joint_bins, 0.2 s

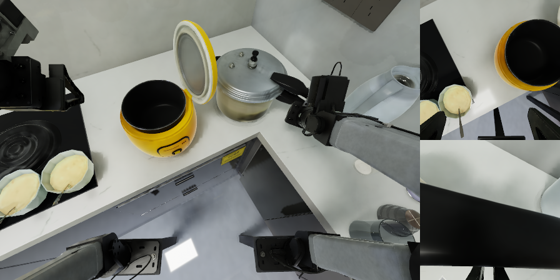R joints -6 88 47 -6 13 14, 390 -307 104, 63 -29 -72, -42 -91 0, 12. L joints 14 77 98 -84 6 11, 275 279 320, 47 1 -88, 2 -100 -1, 92. Camera 61 1 562, 46 -2 -89, -2 -100 1

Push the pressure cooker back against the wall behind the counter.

119 141 139 130 112 111 33 128 128 128 128 128 128 255
